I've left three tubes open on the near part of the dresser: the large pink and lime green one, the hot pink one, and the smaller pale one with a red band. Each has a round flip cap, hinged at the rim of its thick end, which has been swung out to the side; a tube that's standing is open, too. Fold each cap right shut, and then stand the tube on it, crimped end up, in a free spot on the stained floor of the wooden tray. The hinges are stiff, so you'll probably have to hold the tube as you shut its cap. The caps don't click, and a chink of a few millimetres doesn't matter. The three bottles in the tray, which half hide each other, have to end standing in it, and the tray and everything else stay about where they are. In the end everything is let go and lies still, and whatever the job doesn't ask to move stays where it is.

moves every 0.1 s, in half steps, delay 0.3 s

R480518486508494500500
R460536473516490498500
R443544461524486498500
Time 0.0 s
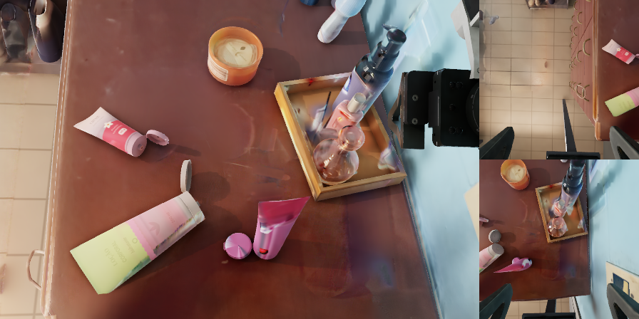C560 R569606323497590543600501506094 L426608313495590543600501509094

R457510476528490497500
R466508488533492498500
R469524491531494501500
R460550479529490501500
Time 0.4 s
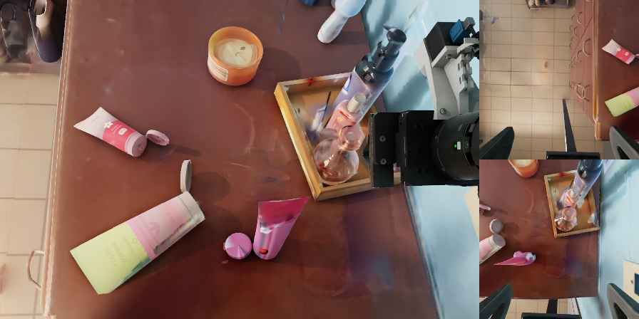C560 R561615316493589545599501514094 L426608313495590543600501509094

R472524488527494502500
R474520496530496503500
R473528500532496504500
R464552488530492505500
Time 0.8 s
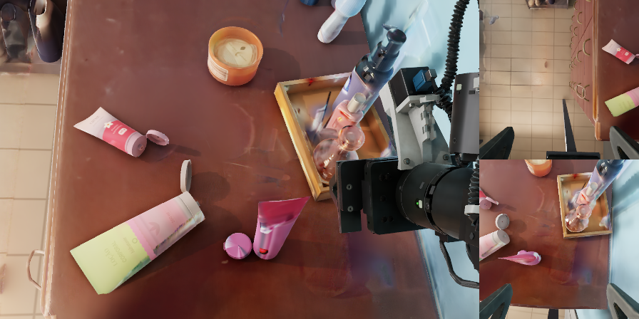C560 R556624311489584552598500520094 L426608313495590543600501509094

R476528494526494504500
R476522504529496507500
R473528509531496509500
R465550500529494509500
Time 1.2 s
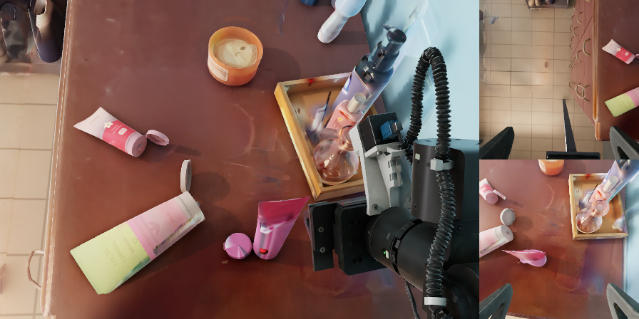C560 R551634307485579559597499526094 L426608313495590543600501509094

R474528502525496508500
R477510514525498510500
R478502520525502510500
R475512514521500509500
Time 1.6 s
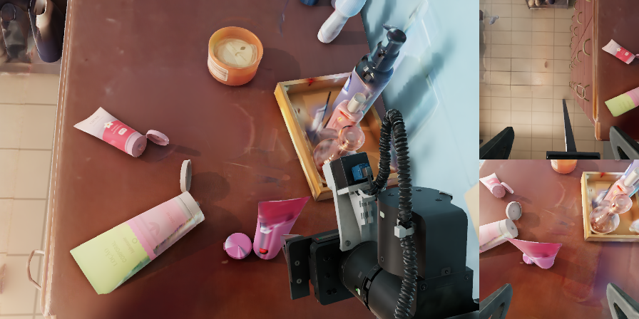C560 R546644305479574564595499532094 L426608313495590543600501509094

R478506510519500510500
R485496514519502510500
R487492514516504508500
R486494512516502508500
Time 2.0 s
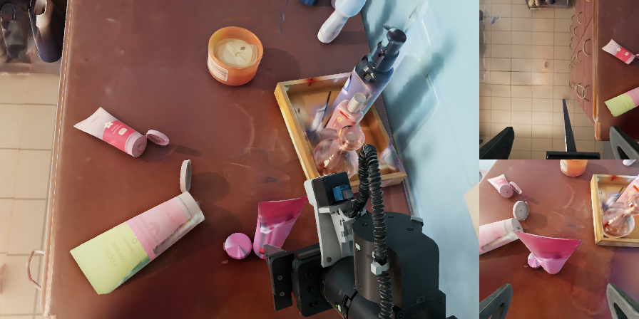C560 R543648305476570567594499534094 L426608313495590543600501509094

R486496512514502507500
R490496511514502507500
R490494511514502507500
R492490510512502507500
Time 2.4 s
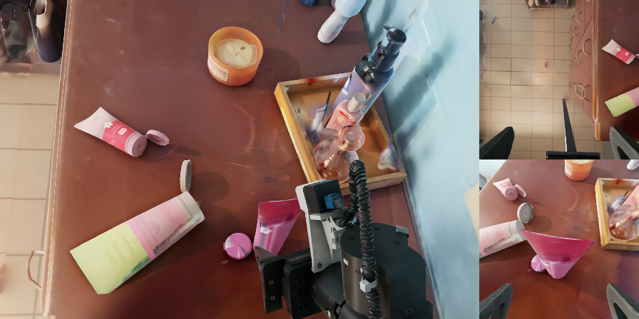C560 R541651306474567570594500535094 L426608313495590543600501509094

R494486510512504505500
R496484509510504506500
R496484509510504506500
R500486508509504504500
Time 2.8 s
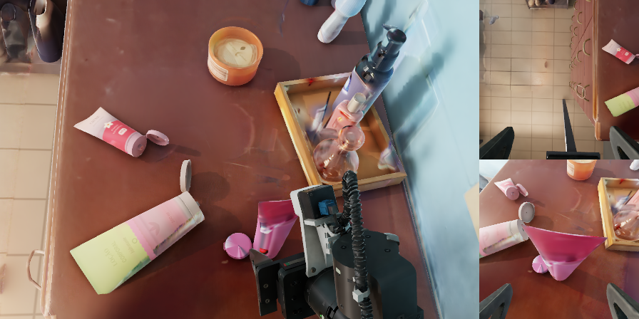C560 R540652306473565571594500535094 L426608313495590543600501509094

R500486508509504504500
R500488506507502504500
R499492504
R499496502
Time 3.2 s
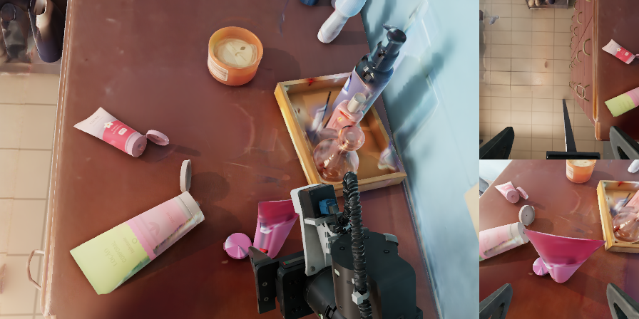C560 R540651306473564572594501535094 L426608313495590543600501509094

hold
hold
hold
R495512514
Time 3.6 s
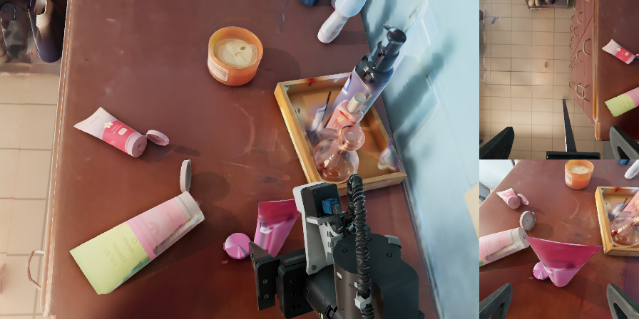C560 R539650307472561574594501534094 L426608313495590543600501509094

R490522527
R489522523
R488522526
R488514528
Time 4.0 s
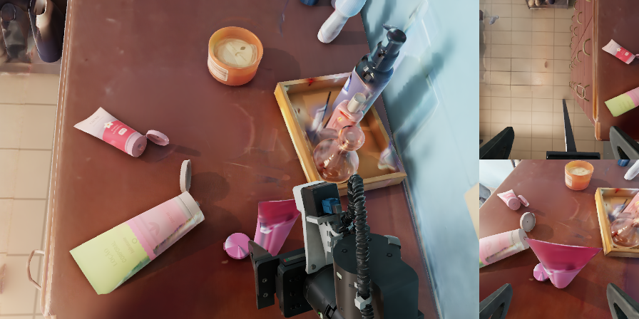C560 R539651308472561574594501534094 L426608313495590543600501509094

R489516530
R493512520
R492508518
R492506516
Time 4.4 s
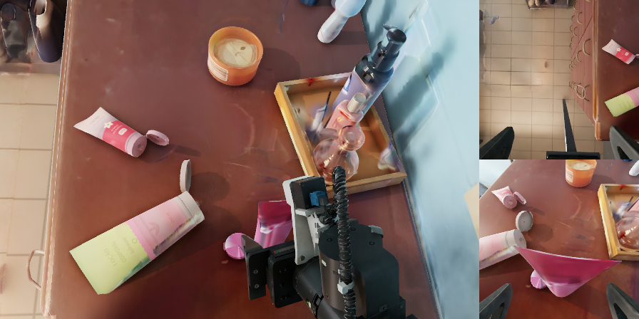C560 R538656311473563573594501533094 L426608313495590543600501509094

R493514514
R493518512
R493516512
R493514512500496498500
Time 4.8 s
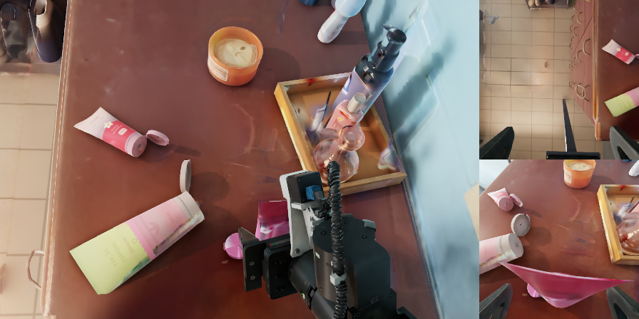C560 R537657314474561574595501532094 L426608313495590543600501509094

R494510510
R495506505
R497502503
R498504500
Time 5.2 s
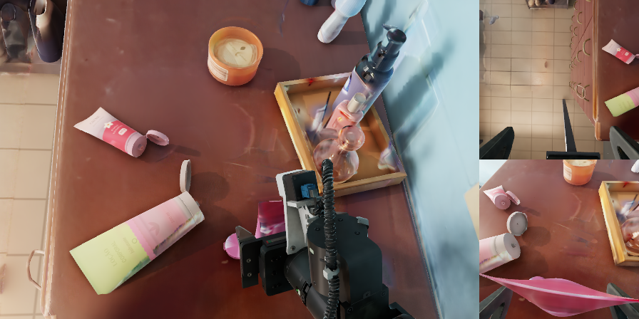C560 R537659315474562574595501532094 L426608313495590543600501509094

R498506499
R498506499
R498506499
R498506499
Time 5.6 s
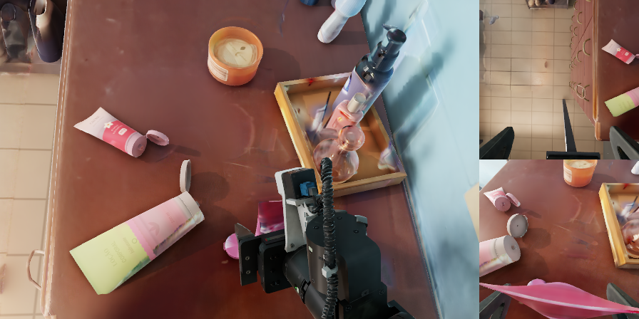C560 R536659316473561575595502532094 L426608313495590543600501509094

hold
hold
hold
hold
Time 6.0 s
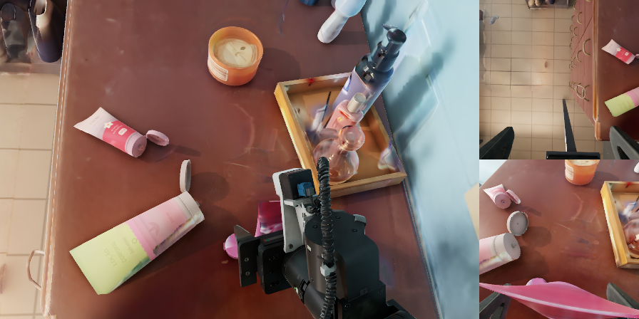C560 R536660316473562574594501534094 L426608313495590543600501509094

R502500500500500500490
R502500501500502500490
R502500500500502500481
R500500500500500500481
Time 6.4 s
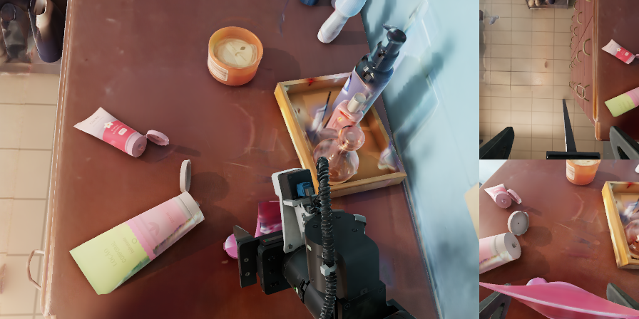C560 R536660316473562574594501534092 L426608313495590543600501509094

R500500500500500500481
R500500500500500500481
R500500500500500500481
R500500500500500500481
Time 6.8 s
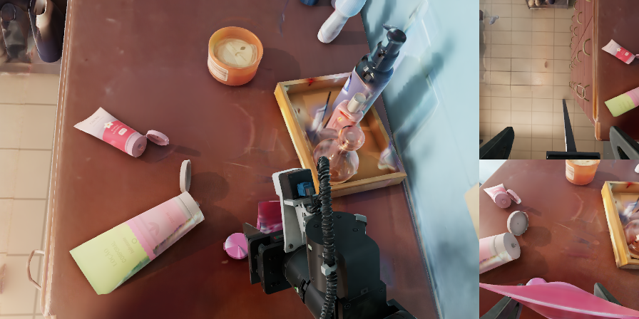C560 R536660316473562574594501534063 L426608313495590543600501509094

R500500500500500500481
R500500500500500500490
R500500500500500500490
R499470502501502504490 L525502517500506490490
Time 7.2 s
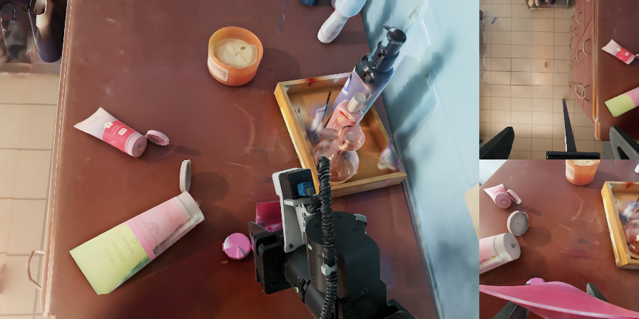C560 R536660316473562574594501534055 L426608313495590543600501509094

R497440505500502506490 L547504534500512482490
R498422507500504508490 L562504544498516476481
R494406516503508520490 L578500549501520469481
R493402520508512531490 L588494546502520465481
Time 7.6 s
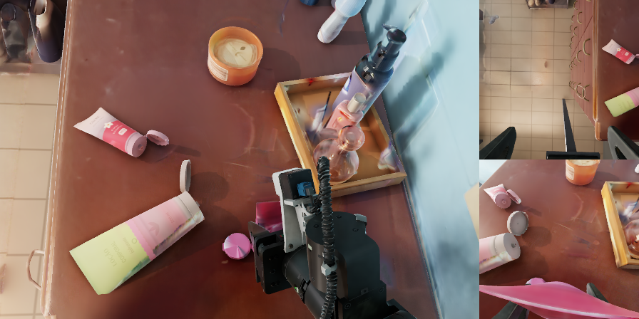C560 R536659316473563573594501534055 L427609313496590542600500509088

R492418518504512534490 L584490539502518465481
R491420521506512540490 L592490539499518463481
R489416523509512543490 L595490536497518462481
R487416524511512543490 L594490530495518464481
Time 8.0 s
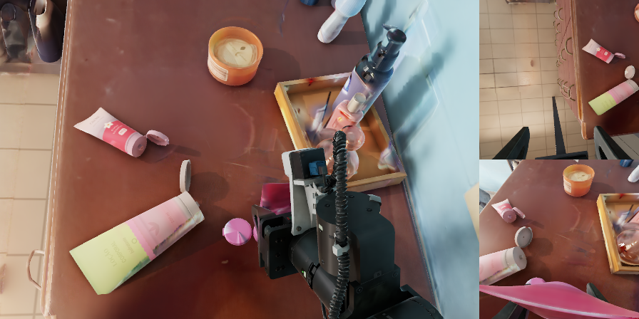C560 R536650318472561574595506531054 L436611320510591539599489500059

R486408526513510544490 L597492525493518463481
R485396531516510548490 L600492521491518463481
R486392534517510545490 L595490516491516463483
R486386534518508547490 L598490513488518462486
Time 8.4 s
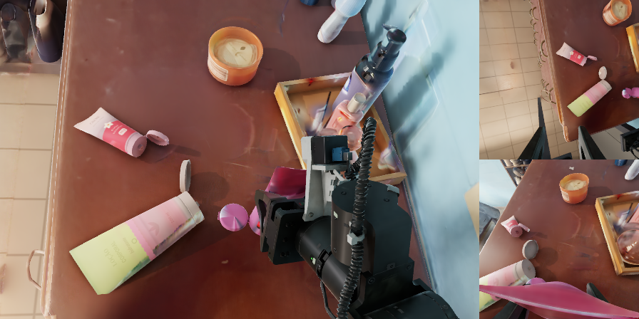C560 R536645319467557575594523524054 L450612328528589536596473491026

R485386532518508549490 L601490510487518462490
R489392530518506547490 L598488507487518464500
R488388528518506547490 L601490500483518463500
R490384527518504549490 L602488497480518462500
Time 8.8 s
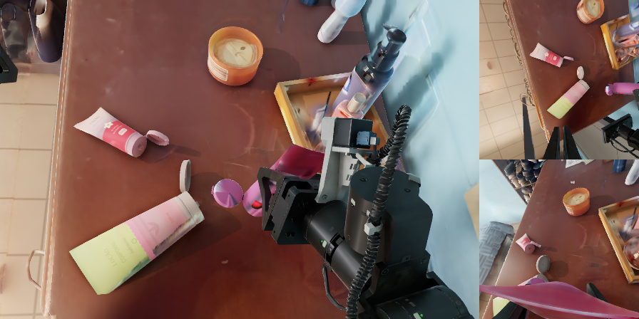C560 R536637323463549579590539518054 L462613332543586529590460485000

R490384525519504545490 L596488495481516466500
R490402519519502534490 L600490488477518465500
R489422513516498523490 L603488483475518465500
R492436510514498515490 L595486485475516467500
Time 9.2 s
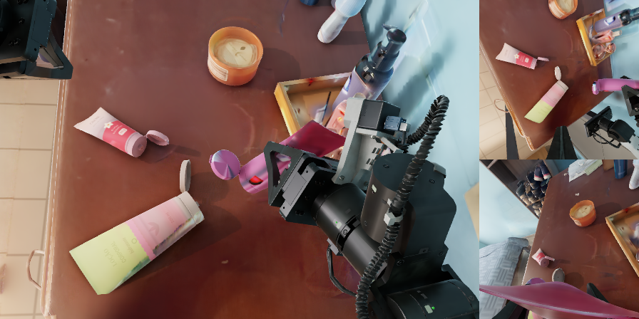C560 R535630326459541581583553515054 L474614334555581521584449481000

R494440510515498513490 L598488478473516465500
R494440508515500511490 L599488474471516466500
R496440507517500510490 L590486474471516468500
R496448507514500507490 L588488474474516469500
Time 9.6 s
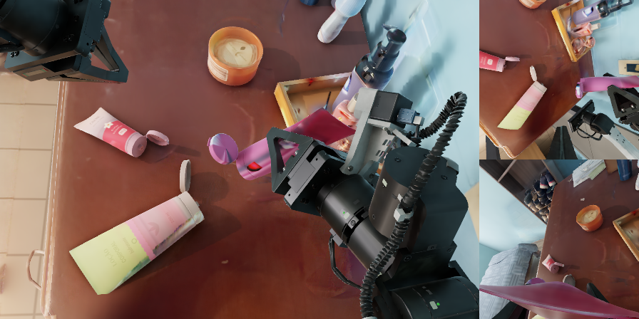C560 R535627327456537582579560515054 L488615334565575509575437479000

R497464503512498505490 L581490476475514473500
R498482500 L572492476478512477500
R500494498 L563490478480510478500
L551492483485506483500
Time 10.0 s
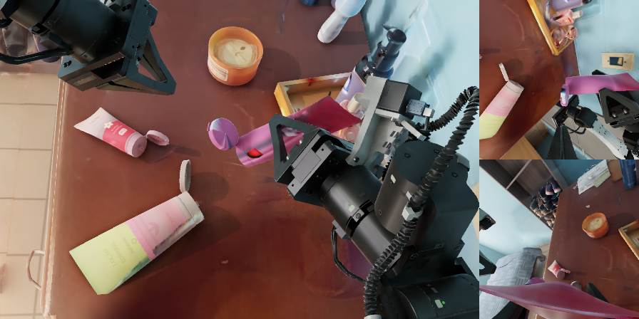C560 R534620328455530584576562519054 L502617332574567495566427482000

L545494489490504484500
L539500490493504487500
L534506489493504487500
L532506488493504489500
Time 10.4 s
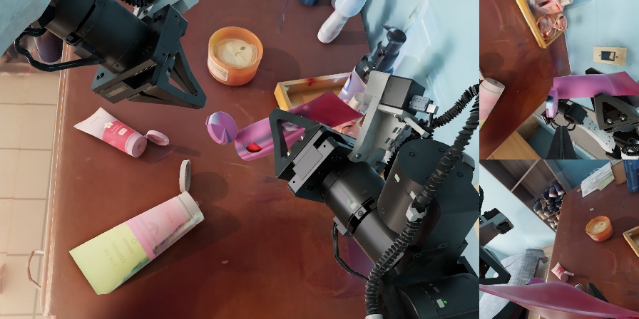C560 R534619328454529584576562520054 L508617330576564490562423484000

L530502488493502489500
R500504500 L530496486495504489500
R500506500 L528492487495504489500
R500506500 L521488486498504490500
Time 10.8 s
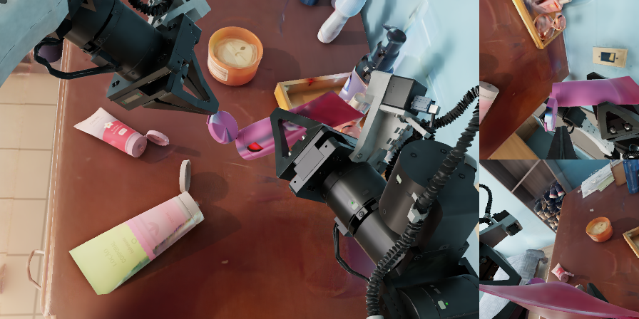C560 R534619328454528584576562521054 L512620330577563488561422486000

R500504500 L517486485496504491500
R500504500 L515486484496504491500
R500504500 L513486485496504491500
R500504500 L513486485496504491500
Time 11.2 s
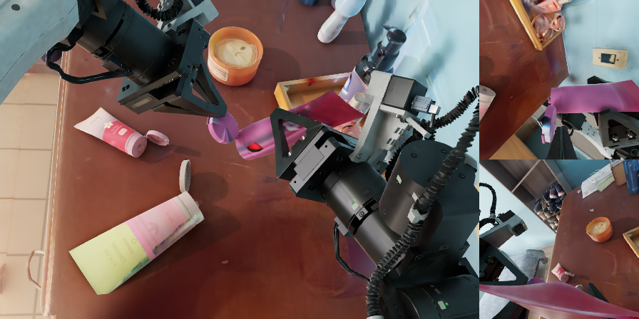C560 R534619328454528584576562521054 L514621330577562489561422486000

R500504500 L512486483496504491500
R500504500 L511486485496504493500
R500504500 L508486490499502494500
R500504500 L502488493
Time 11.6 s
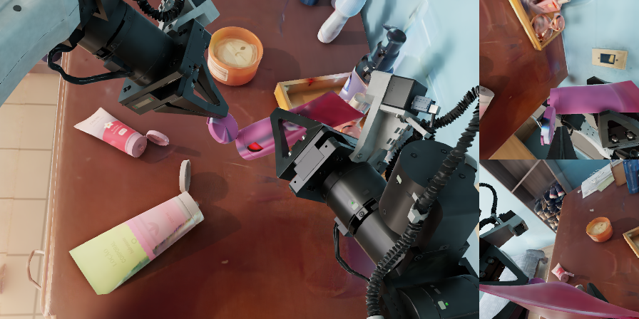C560 R534619328454528584576562521054 L515621329578561488560421487000

R500504500 L499490496
R500504500 L499492496
R500504500 L498492499
R500504500 L498494499
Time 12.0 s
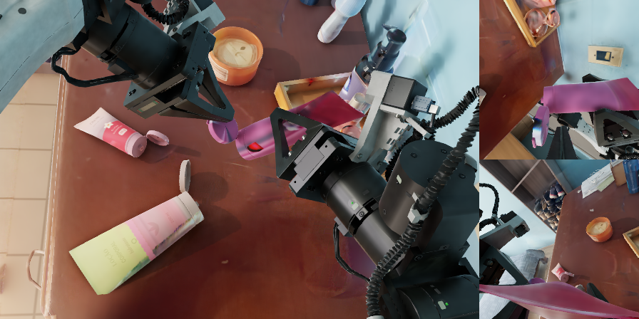C560 R534619328454528584576562521054 L516621328579559486558419487000

hold
R500504500
hold
R500504500
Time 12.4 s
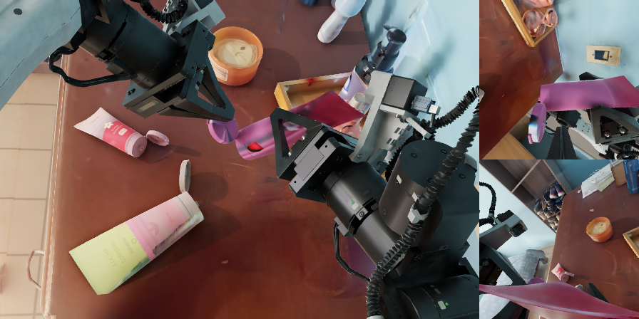C560 R534619328454528584576562521054 L516619328580559486557419487000

L493512504
R500504500 L487522505
L479528507
L477528508
L476526510506500499500
L474524513508500498500
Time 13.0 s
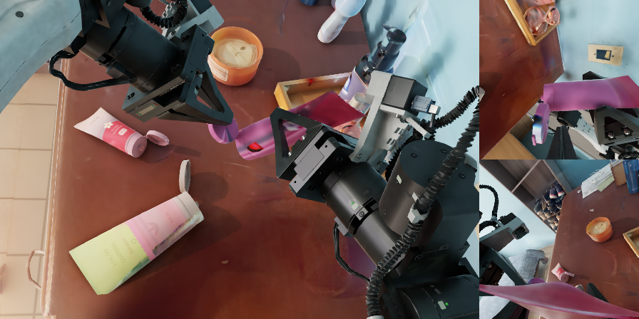C560 R534619328454528584576562521054 L515622327579559485558419489000

L481526513508500498500
L483534515506500499500
L487542514505500497500
R500496502 L491546515503500495500
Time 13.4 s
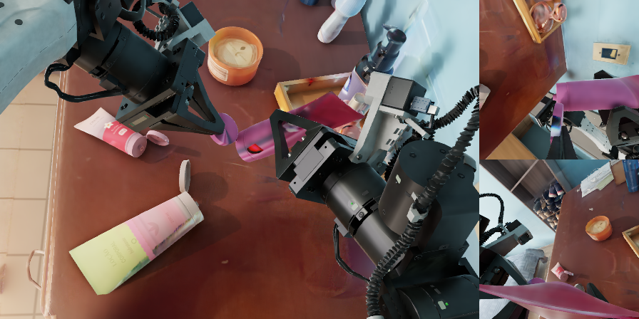C560 R534619328454529584576562520054 L514625327580558484557419488000

R500490502 L491538515
R501482504 L492528516
R501482504506502500490 L490522517505498503500
R501482504506502500490 L487522515505498505500
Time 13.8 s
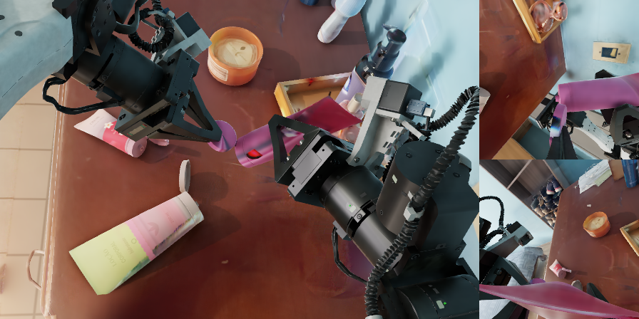C560 R534622327454532583576562518054 L514629327582554484553416488000

R500482502 L487524514503498505500
R499482502 L484522512501498506500
R499482502 L486522512502498508500
R499484502 L488520509501498506500
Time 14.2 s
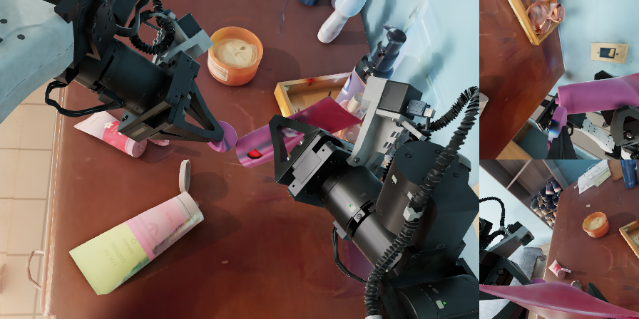C560 R534621327455532583577562518054 L514629327583553484552415487000

R500486502 L500528506499498502500
R500488502 L511534503497500497500
R500488502 L523532501496500491500
R498488500 L533524498494500485500
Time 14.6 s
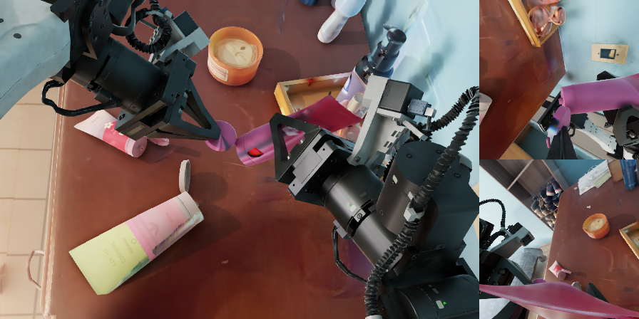C560 R534621328455531584577562518054 L513631328583553486552416486000

R498488500 L542512494493500481500
R498490499 L549498492492502475500
R495498497 L555480490493504473500
R495508495 L558466486495506472500
